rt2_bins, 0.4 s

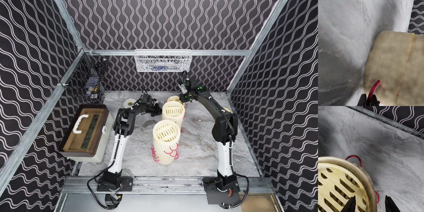R 538 -120 159, 53 22 -82, 40 -91 1, 37. L 502 21 25, 8 -88 -47, 7 -47 88, 7. Camera -115 57 895, 62 0 -79, 0 -100 0

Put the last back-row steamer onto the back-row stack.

0 120 102 165 131 121 107 146 128 128 128 128 128 128 240
